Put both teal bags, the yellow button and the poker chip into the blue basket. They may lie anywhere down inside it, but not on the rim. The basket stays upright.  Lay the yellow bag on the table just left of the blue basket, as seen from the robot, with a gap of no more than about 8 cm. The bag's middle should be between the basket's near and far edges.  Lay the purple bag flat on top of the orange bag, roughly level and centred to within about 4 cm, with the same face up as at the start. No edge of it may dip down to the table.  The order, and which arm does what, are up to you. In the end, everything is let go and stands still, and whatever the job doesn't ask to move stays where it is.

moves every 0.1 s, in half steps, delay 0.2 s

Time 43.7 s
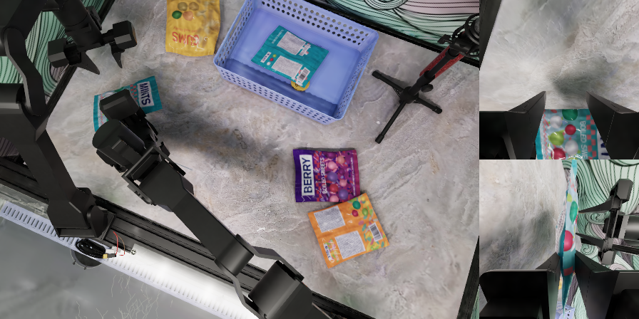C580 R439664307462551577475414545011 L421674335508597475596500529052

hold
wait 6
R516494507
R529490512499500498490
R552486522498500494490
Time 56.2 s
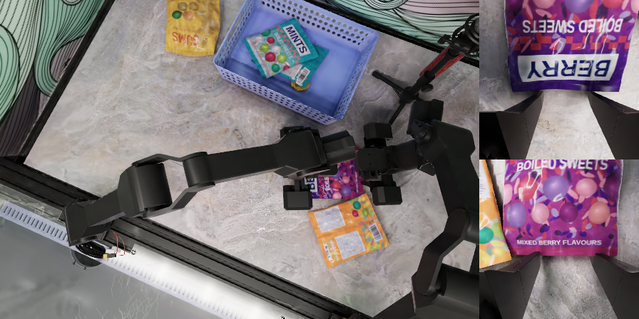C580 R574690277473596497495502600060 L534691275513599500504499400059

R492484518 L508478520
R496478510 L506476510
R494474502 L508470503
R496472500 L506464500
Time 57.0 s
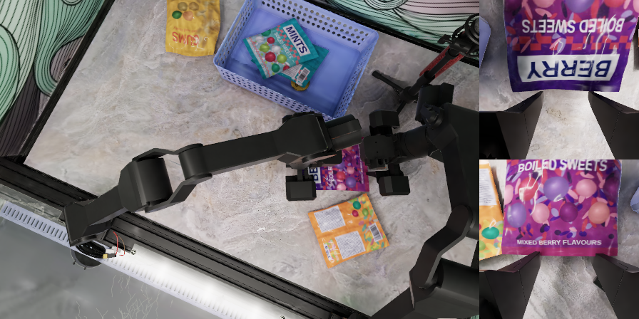C580 R574681282472596496495503600060 L534683279513599500504499400059

R496484500 L508478499
R496494500 L508488499
R494500500 L506494500
R493500499 L508492499
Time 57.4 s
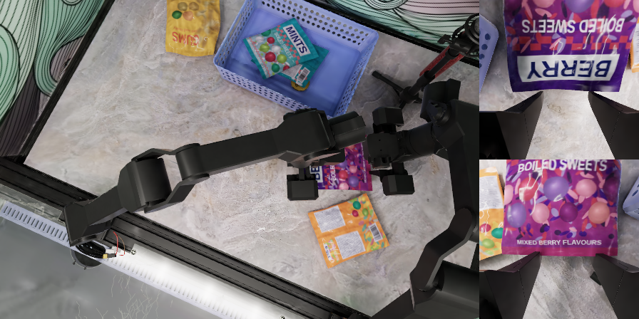C580 R574678282472596496495502600060 L534680279513599500504499400059

R493500499 L507494497
R493500499 L506492500
R494500500 L506494500
R494500500 L506494500
R494500500 L506492500
R493500499 L506494500
R496500500 L506494500
R493500499 L507494497
R494498500 L507494497
R493500499 L506494498
R496498500 L506492500
R494500500 L508494499
R494500500 L507494497
R493500499 L506492500
R496500500 L506494500
R499500487 L510494487
R500500474 L513494473
R506502446 L520492444
R513502426 L525492425
R516502413 L528494411
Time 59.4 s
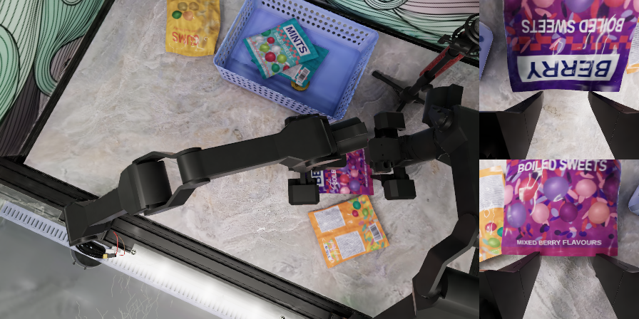C580 R575678279472596496496503600060 L535680277513599500503499400059

R516502409 L529492408
R518502408 L529492408
R516502407 L528492406
R514506414 L528496415
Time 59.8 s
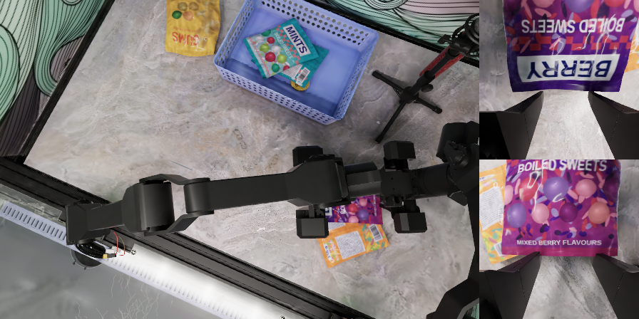C580 R579678261472596497496502600060 L539680258513599500503500400059

R514510419 L525500420
R505518450 L519510451
R498524479 L511518480
R501516497 L500514500
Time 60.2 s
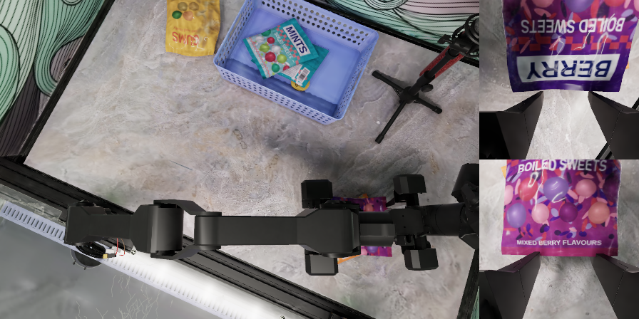C580 R583679245472596497495502600061 L543681242513599501503501400059

R510508498 L491500499
R515500500 L487496501
R520500501 L485496500
R513502499 L487500501
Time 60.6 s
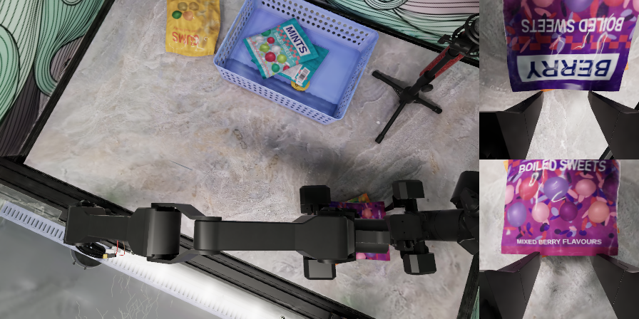C580 R583681243470595497495502600061 L543683241515599501503501400059

R506500498 L496498500
R502500499
hold
hold
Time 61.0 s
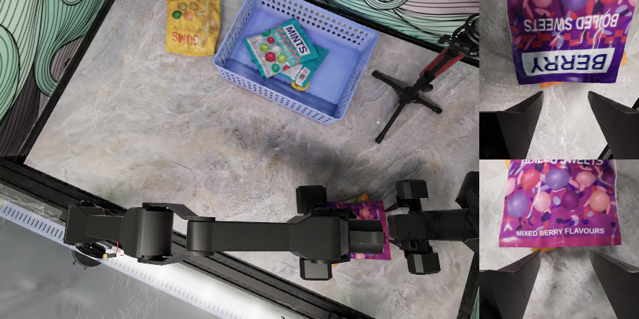C580 R585682243469595497495501600061 L541683240516599501503501400059

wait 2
R504490498 L496486500
R504480500 L493472499
R511462506501510493500 L473452518499496498500
R515446511503518486500 L454442534500492494500
